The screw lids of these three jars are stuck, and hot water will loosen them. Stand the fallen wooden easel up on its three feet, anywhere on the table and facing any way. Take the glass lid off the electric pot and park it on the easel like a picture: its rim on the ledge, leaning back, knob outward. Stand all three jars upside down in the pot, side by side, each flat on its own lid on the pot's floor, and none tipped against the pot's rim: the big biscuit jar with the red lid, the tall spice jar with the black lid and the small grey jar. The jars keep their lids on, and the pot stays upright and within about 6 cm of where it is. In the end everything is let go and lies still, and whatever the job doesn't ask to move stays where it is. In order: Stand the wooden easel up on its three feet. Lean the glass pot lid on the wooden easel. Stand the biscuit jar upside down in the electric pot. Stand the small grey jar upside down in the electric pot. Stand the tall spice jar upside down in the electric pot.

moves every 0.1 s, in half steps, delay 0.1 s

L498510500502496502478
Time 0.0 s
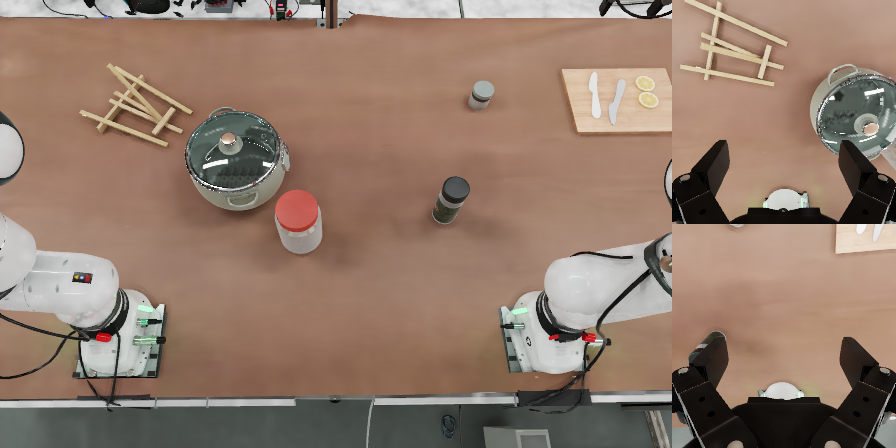C567 R642666433499600500600501493088e631620316 L385673446500600496599499486087e369621331

L496520502506490502478
L490546502514478506480
L486568500520468510500
L478584492524462514500
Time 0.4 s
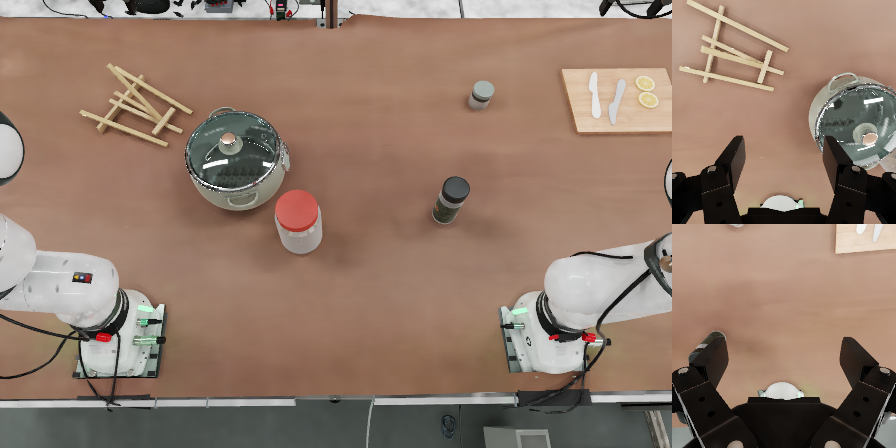C567 R642666433499600500600501493088e631620316 L385678449500600501600500494065e369620330

L474590482526458518500
L478564474522468516500
L478564472522468514500
L476566478524466516500
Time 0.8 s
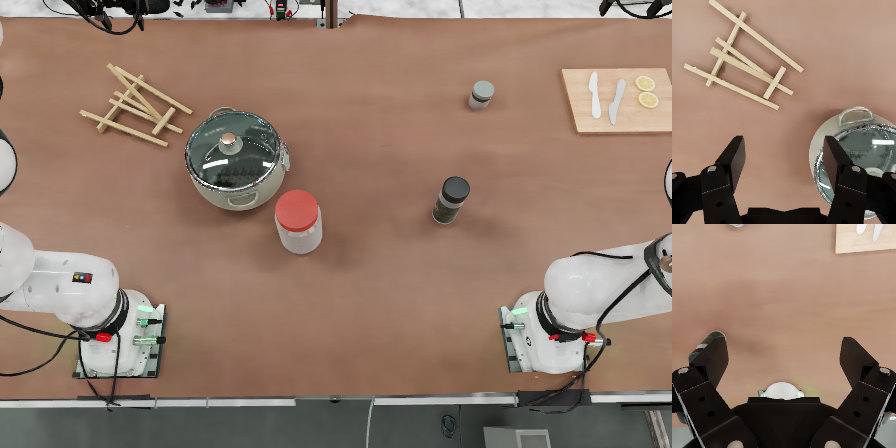C567 R642666433499600500600501493088e631620316 L383690450494599509599505511065e369619325

L478554480520472514500
L478562482522472514500
L478568486524468514500
L478558488522472512500
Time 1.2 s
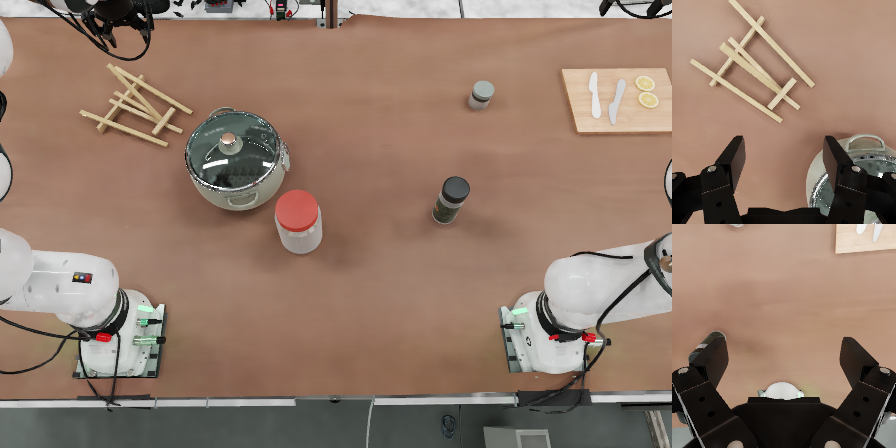C567 R642666433499600500600501493088e631620316 L380702450485597518595509529065e369619321

L478564488522470512500
L476568490524468514500
L476558492522472512500
L478568496522472512500
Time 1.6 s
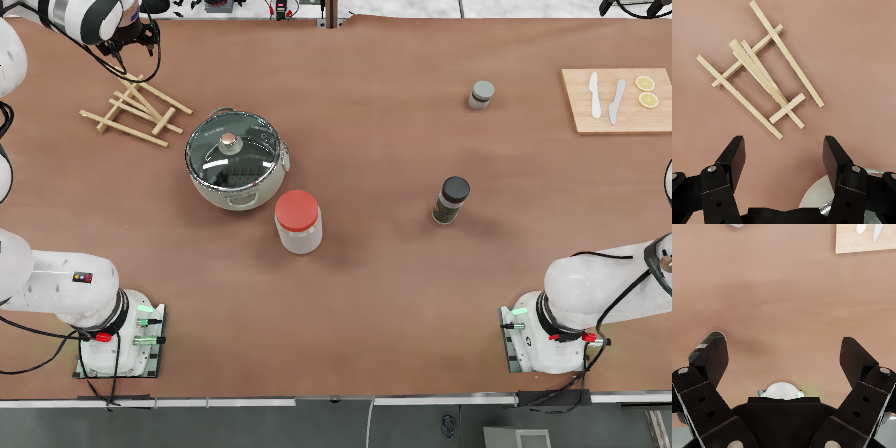C567 R642666433499600500600501493088e631620316 L379713450476594524589511545065e370619321

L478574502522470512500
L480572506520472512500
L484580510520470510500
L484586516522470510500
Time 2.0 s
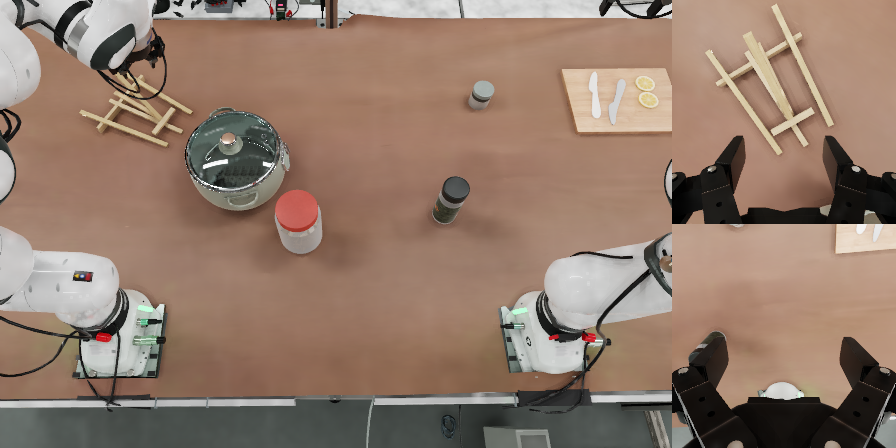C567 R642666433499600500600501493088e631620316 L376724450467590528580511559065e370619325

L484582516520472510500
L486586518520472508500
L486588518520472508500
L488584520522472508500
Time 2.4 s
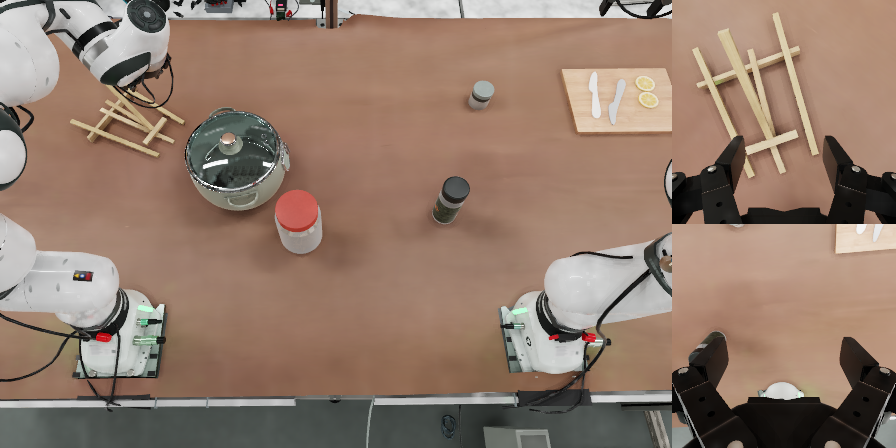C567 R642666433499600500600501493088e631620316 L373737451458585530569508572065e371622333

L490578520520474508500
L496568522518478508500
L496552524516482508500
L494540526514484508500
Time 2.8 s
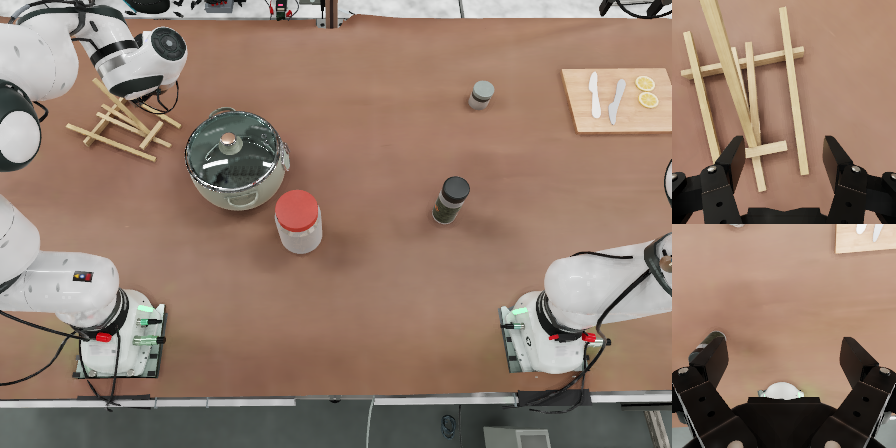C567 R642666433499600500600501493088e631620316 L372749451452582531560505580065e371625341

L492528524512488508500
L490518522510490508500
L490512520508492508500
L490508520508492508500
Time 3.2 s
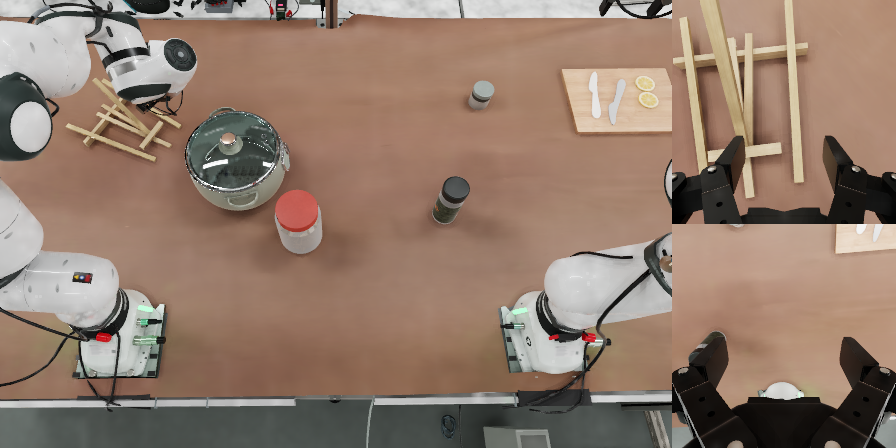C567 R642666433499600500600501493088e631620316 L372755453449580531555502584065e372627346

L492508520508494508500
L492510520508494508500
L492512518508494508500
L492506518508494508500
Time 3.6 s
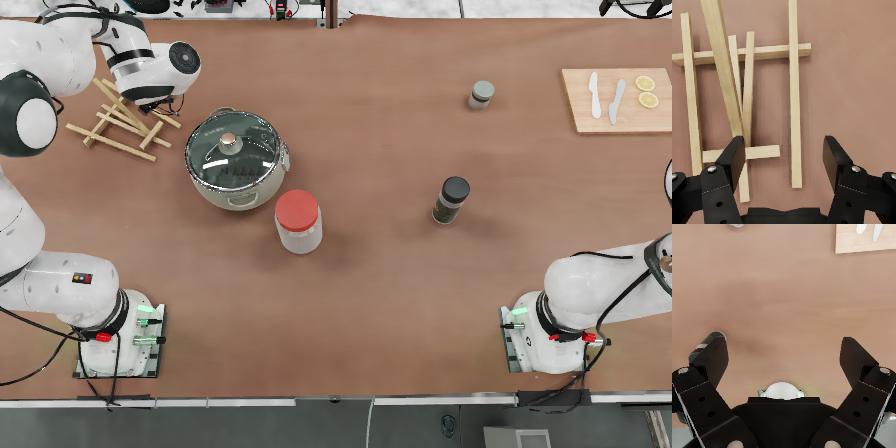C567 R642666433499600500600501493088e631620316 L372758453447579531551501586065e373629349

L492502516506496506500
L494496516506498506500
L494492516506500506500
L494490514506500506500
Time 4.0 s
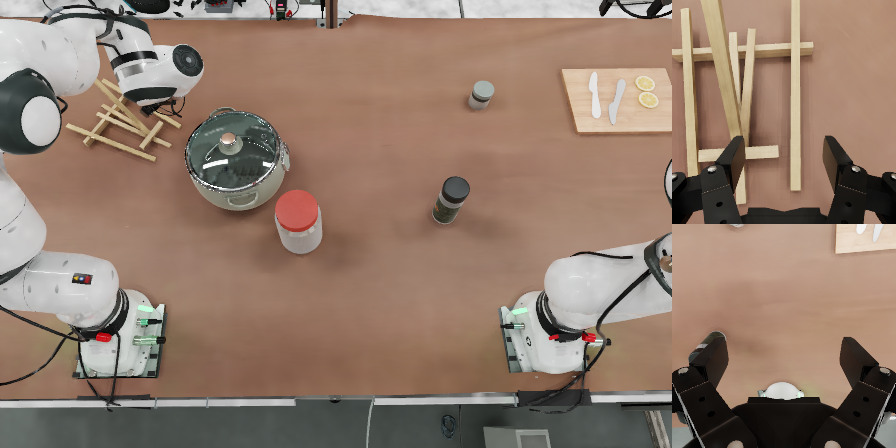C567 R642666433499600500600501493088e631620316 L372759454447579530550501587065e373630350

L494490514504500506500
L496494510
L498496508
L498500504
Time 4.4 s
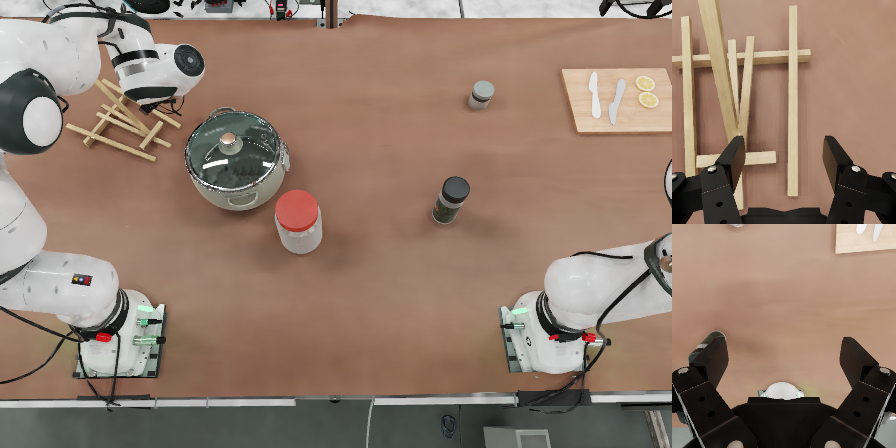C567 R642666433499600500600501493088e631620316 L371758455445577532550500587065e374630350

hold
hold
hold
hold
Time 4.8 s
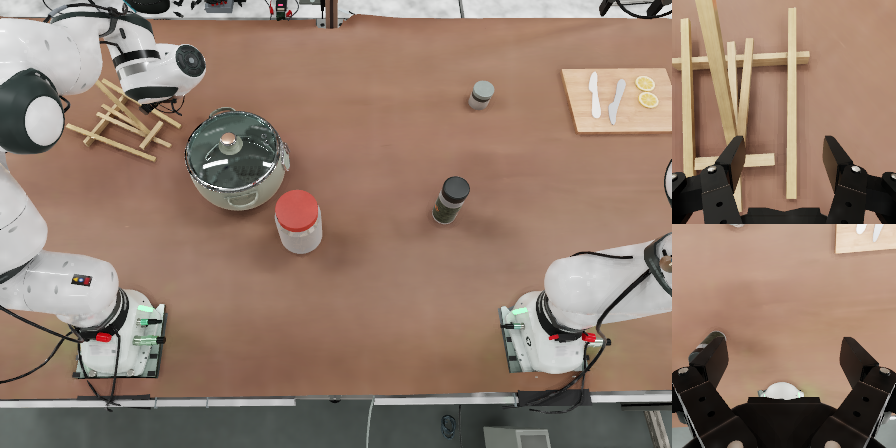C567 R642666433499600500600501493088e631620316 L371758455444577532550500587065e374630351

hold
L492502492
L484506482
L470512468
L462518450
L456520438
L454518432
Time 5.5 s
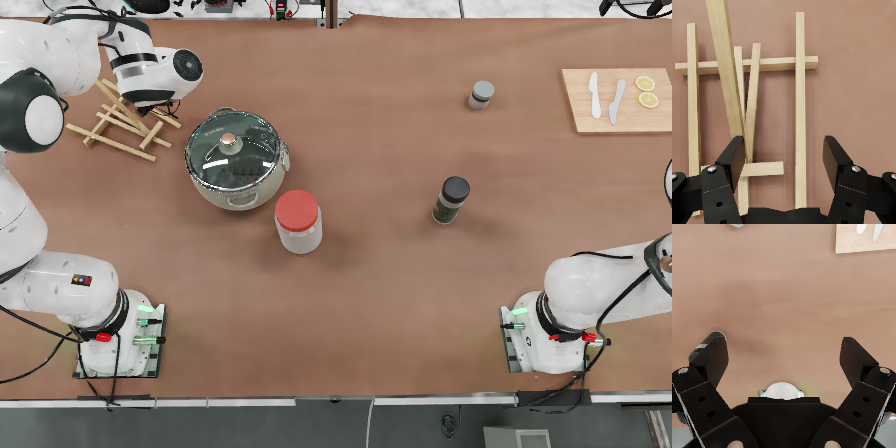C567 R642666433499600500600501493088e631620316 L366761453442576531549502587065e373630351

L456518444500504494500
L458518456502504494500
L472510468502502494500
L480510476500502494500
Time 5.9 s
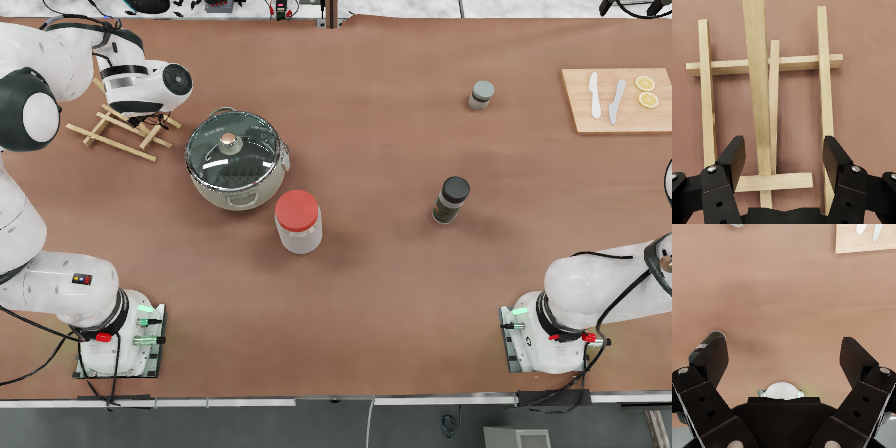C567 R642666433499600500600501493088e631620316 L360765449443575532550502587065e372630351

L486512484
L488516490
L488520490500502494500
L490522490500500494500
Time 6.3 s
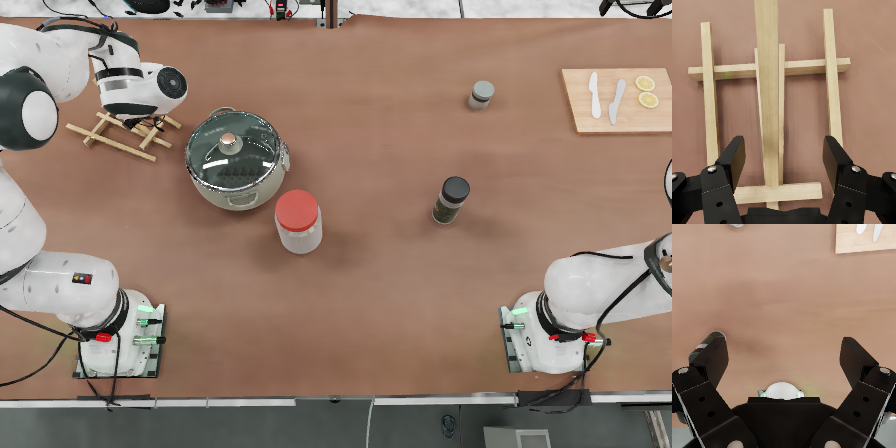C567 R642666433499600500600501493088e631620316 L357766449443575532551501586065e371630351

L492522492500500494500
L494522494500500494500
L494522498500502494500
L494522500498502494500
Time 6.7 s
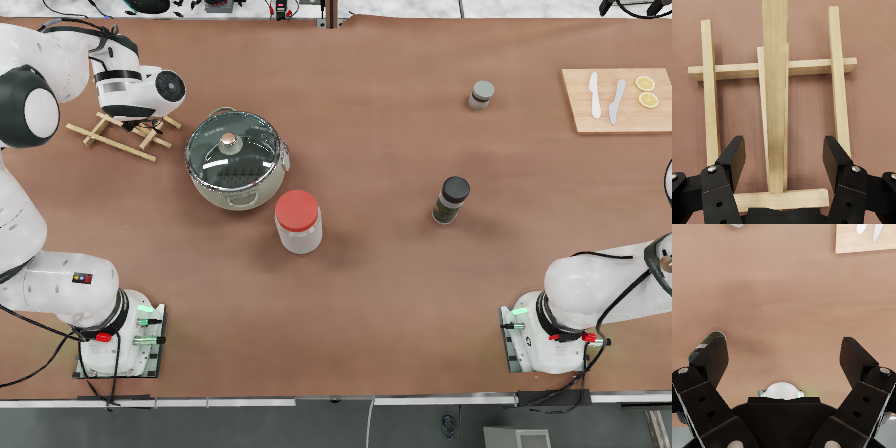C567 R642666433499600500600501493088e631620316 L355768448442575533550501586065e370631352

L496516500498502494500
L498512502500502494500
L500508502500502494500
L502506500500502494500
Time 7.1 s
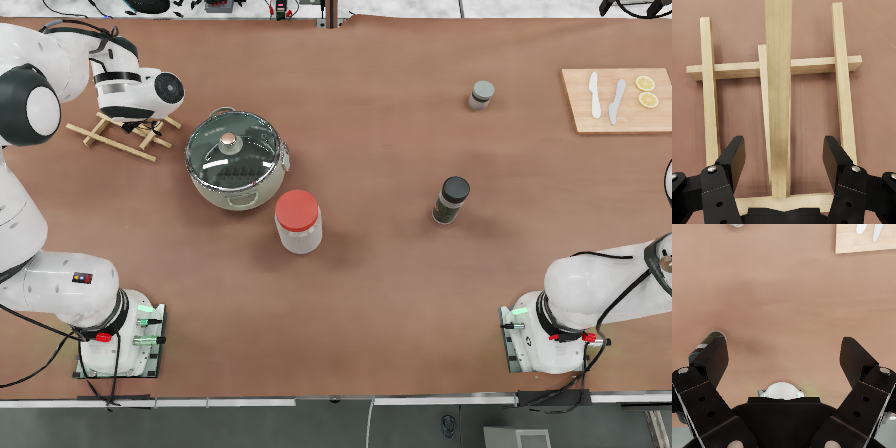C567 R642666433499600500600501493088e631620316 L354769448443575532550502586065e370631353

L502506500500500494500
L504506500500500494500
L502506500
L502504498
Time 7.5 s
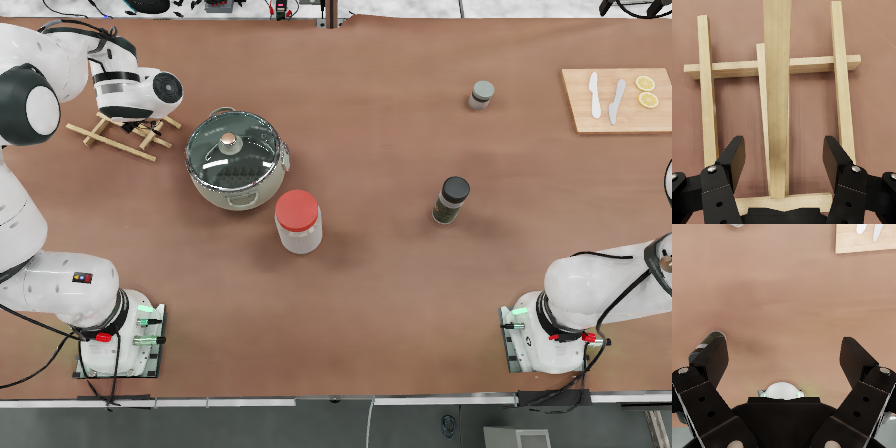C567 R642666433499600500600501493088e631620316 L354770448444576532551501586065e370631353

L502504498
hold
L504500498
hold
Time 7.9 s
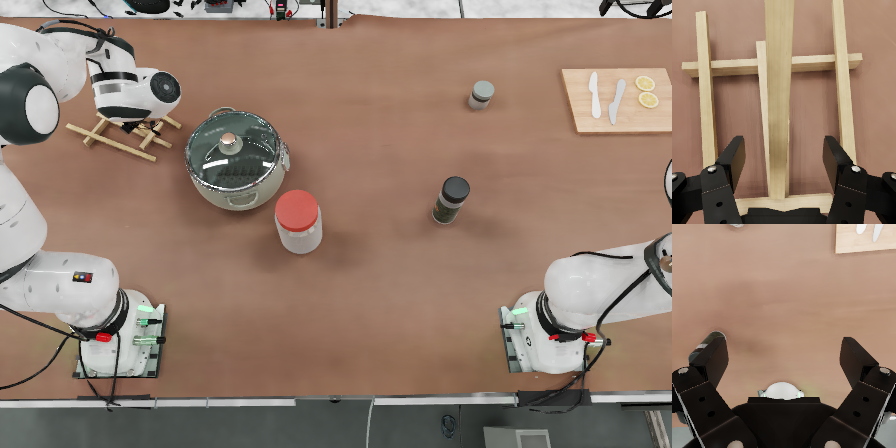C567 R642666433499600500600501493088e631620316 L354770448445577532550500586065e370631354

hold
hold
hold
hold
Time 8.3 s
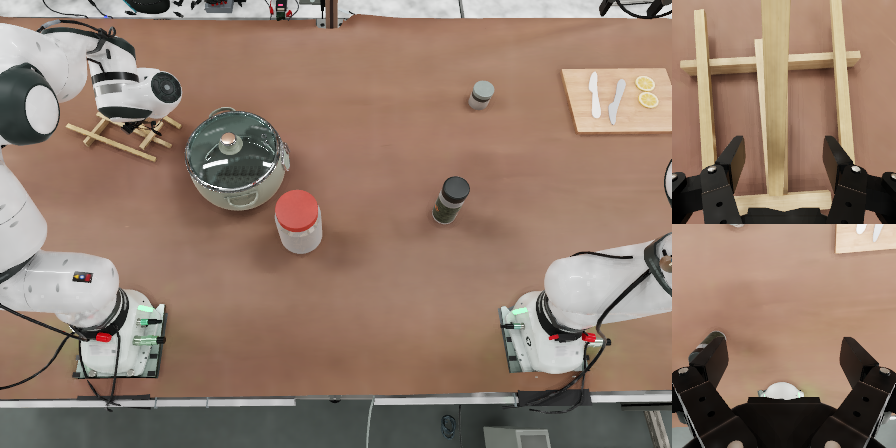C567 R642666433499600500600501493088e631620316 L355770448445577532551500586065e370631354

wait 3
L498498498500500500460
L498498498500500500460
L498498498500500500460
L500498498500500500460
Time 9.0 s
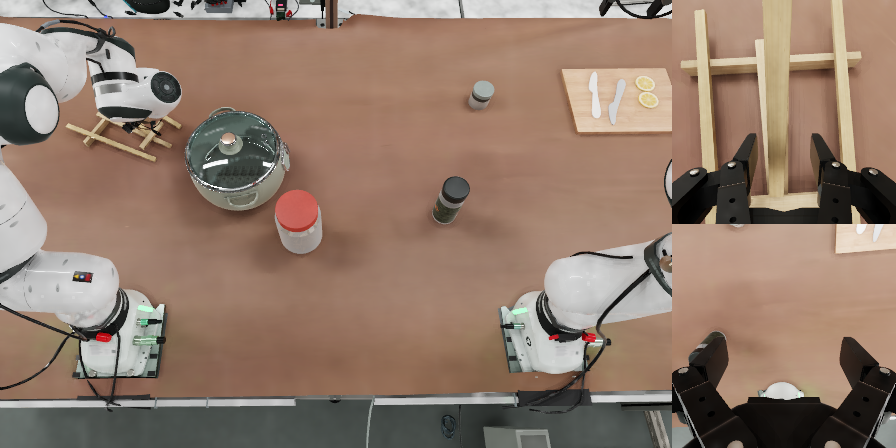C567 R642666433499600500600501493088e631620316 L355770448445577532551500586029e369631354

L500498498500500500470
L500498498500500500477
L500498498500500500486
L500498498500500500486
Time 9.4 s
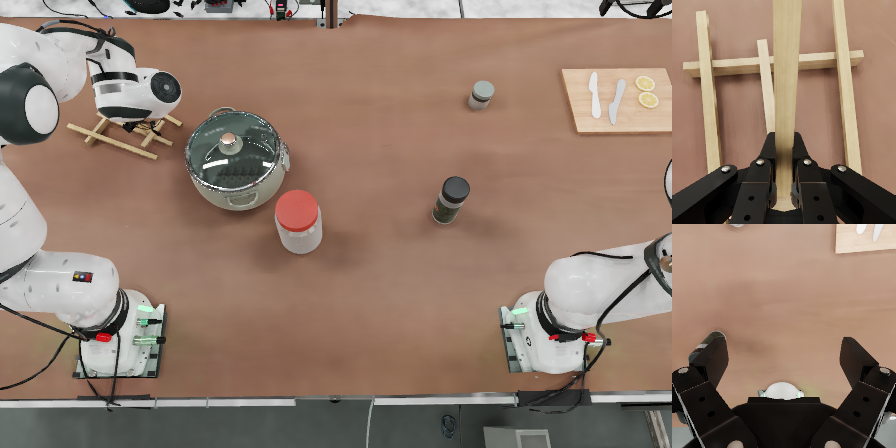C567 R642666433499600500600501493088e631620316 L355770448445577532551500586014e369631353

L500498498500500500486
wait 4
L500490498
L500482498
L500458496498502500490
L498434494496502500490
L492402482484506498490
L486378466474508496490
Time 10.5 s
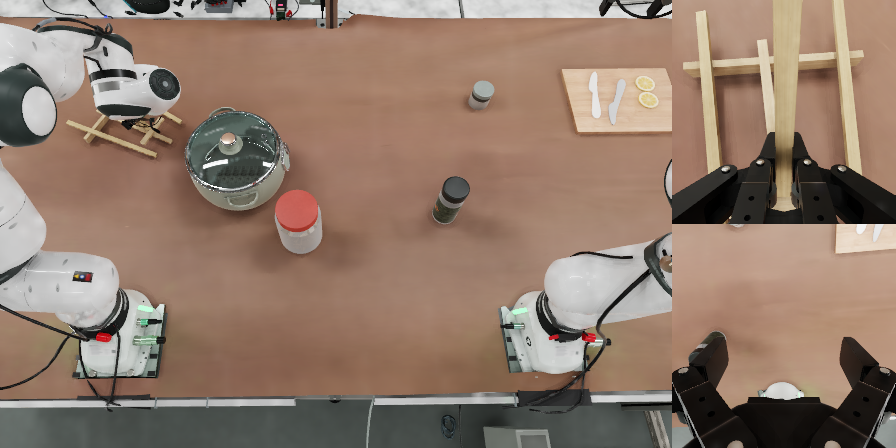C567 R642666433499600500600501493088e631620316 L355767449445577532551500586014e369630351

L478358452464514494490
L474348440458518492490
L474348434454520490490
L478354432454520488490
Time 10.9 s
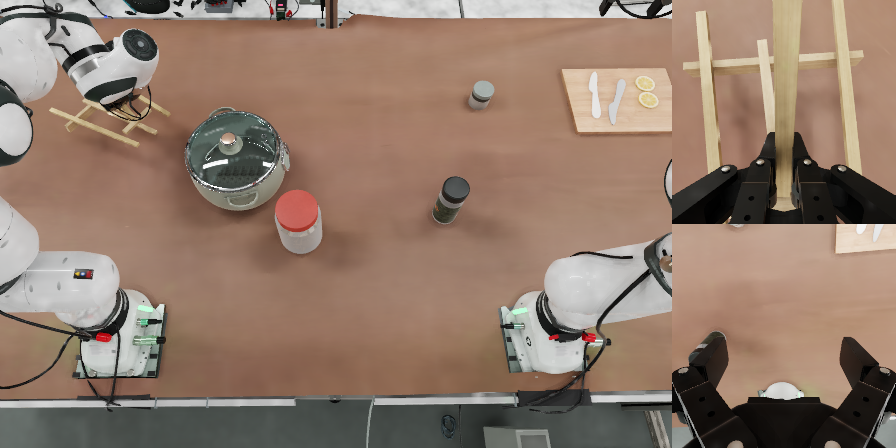C567 R642666433499600500600501493088e631620316 L352748445449584521557514581014e368623338

L482368434452522488490
L486380442452522488490
L488392452452522486490
L488402460450522484490
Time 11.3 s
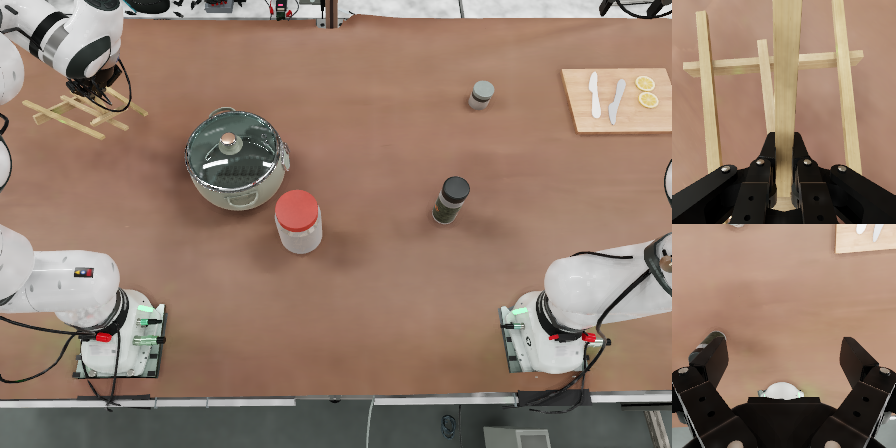C567 R642666433499600500600501493088e631620316 L347727435453588504565531570014e368619323

L488410466450522484490
L486414468450522482490
L486422470450520482490
L488432472450520480490
